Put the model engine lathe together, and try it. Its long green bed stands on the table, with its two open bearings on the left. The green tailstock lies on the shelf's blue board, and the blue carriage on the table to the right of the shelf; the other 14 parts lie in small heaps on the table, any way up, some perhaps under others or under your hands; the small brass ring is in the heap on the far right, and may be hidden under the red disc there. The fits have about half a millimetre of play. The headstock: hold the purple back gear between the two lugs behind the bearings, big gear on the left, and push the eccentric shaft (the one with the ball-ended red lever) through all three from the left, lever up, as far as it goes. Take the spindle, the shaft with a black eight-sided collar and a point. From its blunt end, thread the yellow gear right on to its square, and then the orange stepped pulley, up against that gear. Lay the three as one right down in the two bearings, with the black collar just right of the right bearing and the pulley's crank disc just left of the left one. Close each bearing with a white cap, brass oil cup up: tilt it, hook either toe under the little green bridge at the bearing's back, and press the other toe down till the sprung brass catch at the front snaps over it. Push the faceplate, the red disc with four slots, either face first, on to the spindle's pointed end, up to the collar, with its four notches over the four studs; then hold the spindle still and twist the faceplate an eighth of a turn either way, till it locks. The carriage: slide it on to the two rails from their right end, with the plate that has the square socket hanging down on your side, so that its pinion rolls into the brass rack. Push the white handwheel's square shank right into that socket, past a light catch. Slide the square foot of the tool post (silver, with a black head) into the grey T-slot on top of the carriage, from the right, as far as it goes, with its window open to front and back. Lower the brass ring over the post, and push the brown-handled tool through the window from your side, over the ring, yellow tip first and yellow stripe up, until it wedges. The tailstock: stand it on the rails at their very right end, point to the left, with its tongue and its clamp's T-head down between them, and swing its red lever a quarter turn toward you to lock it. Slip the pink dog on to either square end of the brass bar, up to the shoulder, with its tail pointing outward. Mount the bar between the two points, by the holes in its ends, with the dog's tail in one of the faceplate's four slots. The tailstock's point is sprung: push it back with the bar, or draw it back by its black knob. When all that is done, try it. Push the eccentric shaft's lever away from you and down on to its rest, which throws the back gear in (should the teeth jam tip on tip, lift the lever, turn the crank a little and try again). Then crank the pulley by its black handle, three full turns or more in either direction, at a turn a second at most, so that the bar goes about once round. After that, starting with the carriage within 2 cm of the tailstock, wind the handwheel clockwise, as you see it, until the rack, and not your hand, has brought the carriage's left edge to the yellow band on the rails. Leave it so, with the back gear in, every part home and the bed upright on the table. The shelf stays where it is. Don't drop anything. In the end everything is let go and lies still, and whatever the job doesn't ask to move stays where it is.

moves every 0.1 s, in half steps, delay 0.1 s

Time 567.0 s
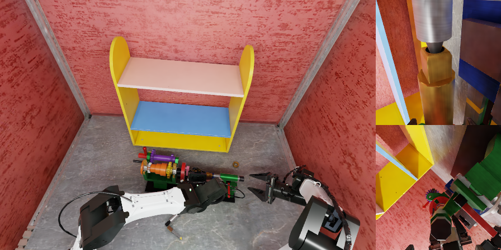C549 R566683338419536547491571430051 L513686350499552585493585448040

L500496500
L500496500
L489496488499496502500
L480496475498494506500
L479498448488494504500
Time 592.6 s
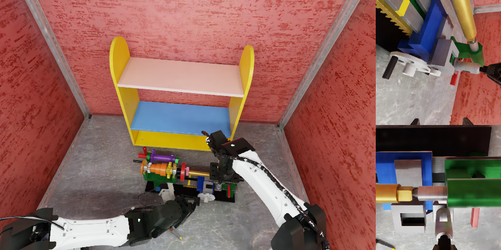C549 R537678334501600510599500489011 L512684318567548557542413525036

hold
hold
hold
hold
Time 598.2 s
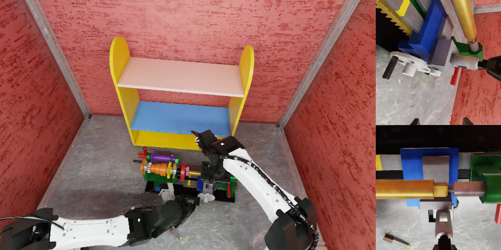C549 R528678334499600508599502488011 L512684318567548557542413525036

R482502505
R488504504
R495504504
R496502502
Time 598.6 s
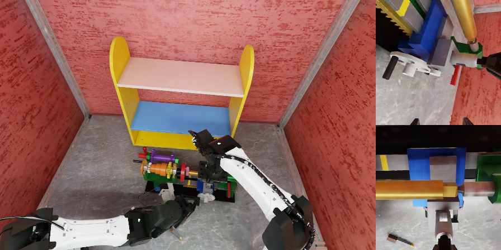C549 R526678335499600508599502488011 L512684318567548557542413525036

R496502502
R496502502
R496504502
R496502502
R496502502
R496502502
R496502502
R496502502
R496502502
R496502502
R501502503
R502500504
R502500504500500500523
R502500504500500500523
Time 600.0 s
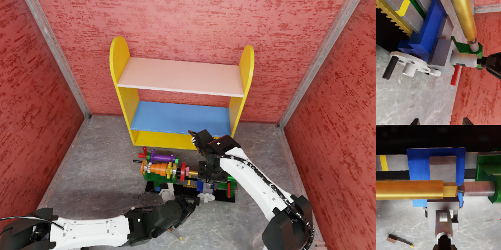C549 R526678335500600508599502487014 L512684318567548557542413525036

R503500502500500500519
R508496498
R510492495
R510494495
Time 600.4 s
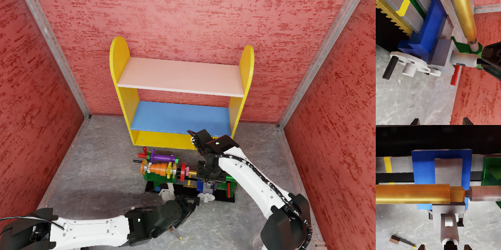C549 R525679335498600508599503487033 L512684318567548557542413525036

R510494495
R510494495
R509494497
R508494495
R507494497
R507494497
R506496499
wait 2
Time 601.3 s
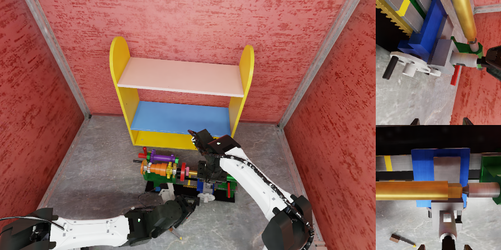C549 R525678335498600508599503487033 L512684318567548557542413525036

hold
hold
R511494483493500496500
R521486468485500490500
R512460484495500497500
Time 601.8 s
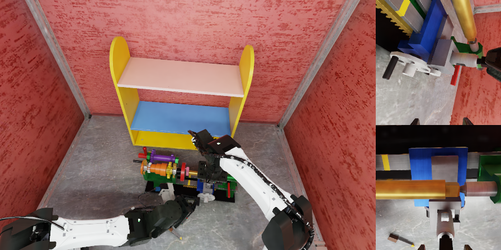C549 R527678333500600506599500488033 L512684318567548557542413525036

R498434511508500503500
R512436541517508506500
R533450557520518506500
R546472554517520504500
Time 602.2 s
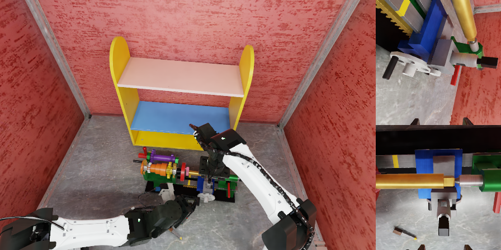C549 R527669336498599511599503486033 L512684318567548557542413525036

R550494558512522500517
R546508565510524499517
R547518578510526499509
R549532583510528499500
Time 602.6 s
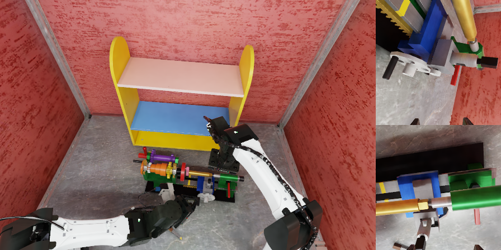C549 R538668344501599516596503473049 L512684318567548557542413525036

R548546585508528498500
R549550583507528500500
R548558581507526500500
R546568577504526500500
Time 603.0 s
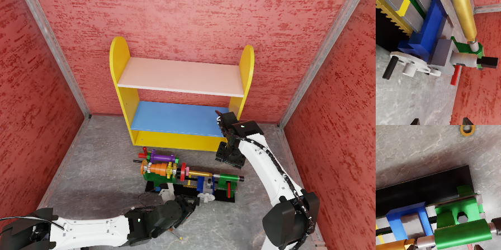C549 R547673354504598518592504460049 L512684318567548557542413525036

R545574574504526500500
R545578571504524500500
R546578570504520498500
R543572566504516498500
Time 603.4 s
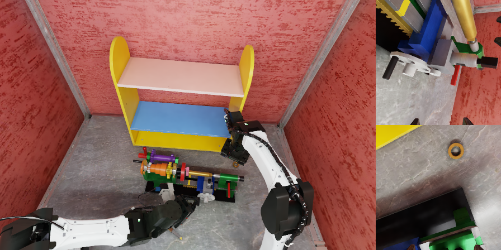C549 R554681363507598519587504451049 L512684318567548557542413525036

R533560557504512498500
R530554546501510498500
R527548536501508498500
R524546532499508497500
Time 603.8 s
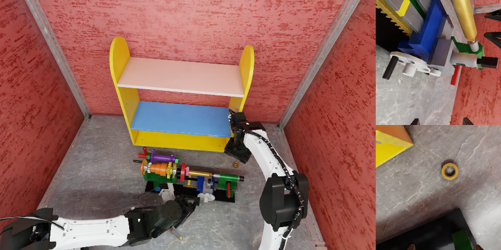C549 R559687368509598519584503446049 L512684318567548557542413525036

R522542528499506497500
R519542526497504498500
R517538525
R517534525498504499500
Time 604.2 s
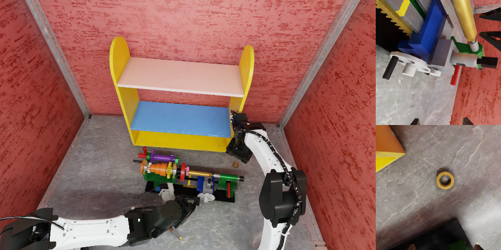C549 R562691370510598517583501444049 L512684318567548557542413525036

R514528526
R516526527501504498500
R512522526
R508520524
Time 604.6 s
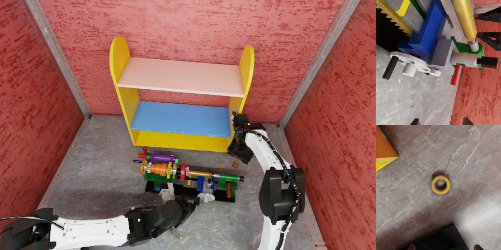C549 R564693370511598516582500443049 L512684318567548557542413525036

R505518522
R504516519
R504516519
R504514517
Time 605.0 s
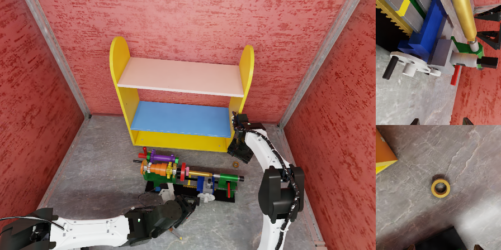C549 R564695372511598516582500443049 L512684318567548557542413525036

R504508512
R503502507
hold
hold
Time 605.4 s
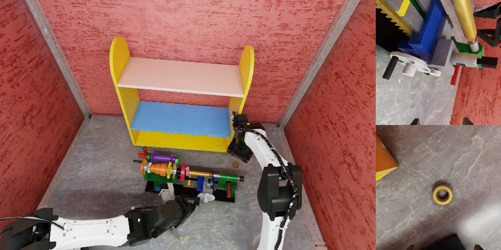C549 R565696373511598517582500443049 L512684318567548557542413525036

hold
hold
R498500518509502501500
R497502538519502500500
R502530542517504499500
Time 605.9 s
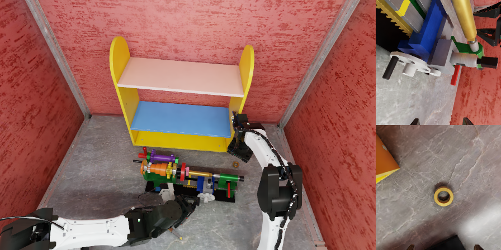C549 R565695375511597520582502443049 L512684318567548557542413525036

R507560533512506500500
R510588514500508500500
R511598502496508500500
R508576498496506500500
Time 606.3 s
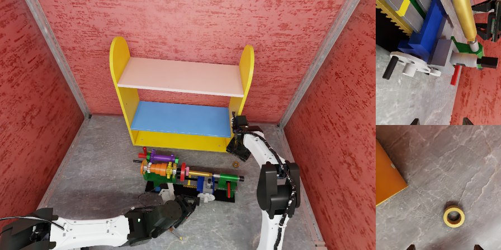C549 R566705379512597523581504441049 L512684318567548557542413525036

R506558494496504500500
R505544492496504500500
R506546487493504500500
R505552484490504501500
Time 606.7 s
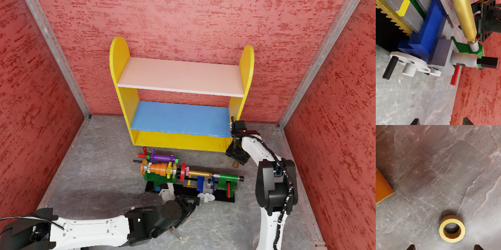C549 R566710379513597522581503441049 L512684318567548557542413525036

R506546483490504501500
R504542486493504500500
R504538491
R503538492
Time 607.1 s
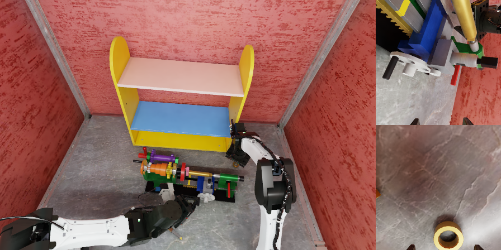C549 R567713379513597520580501440049 L512684318567548557542413525036

R503538492
R503538492
R503536492
R503532492
